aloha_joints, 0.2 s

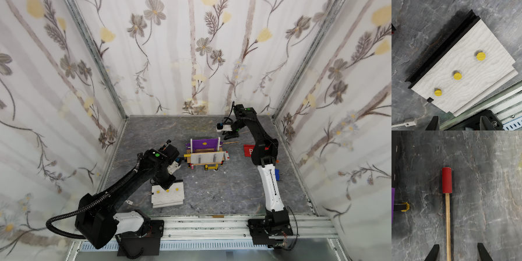R joints 9 152 149 -81 -28 -86, 505 -142 72, 0 48 -87, 99 11 7, 35. L joints -33 74 60 -76 2 4, 168 197 132, 0 -1 -100, -61 -79 1, 39. Camera -127 63 893, 64 -2 -77, -1 -100 1
[-0.573, 1.284, 1.049, -1.327, 0.027, 0.076, 0.42, 0.162, 2.647, 2.605, -1.409, -0.494, -1.500, 0.37]

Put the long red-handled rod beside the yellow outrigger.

[-0.573, 1.284, 1.049, -1.327, 0.027, 0.077, 0.43, 0.161, 2.668, 2.568, -1.412, -0.539, -1.518, 0.38]
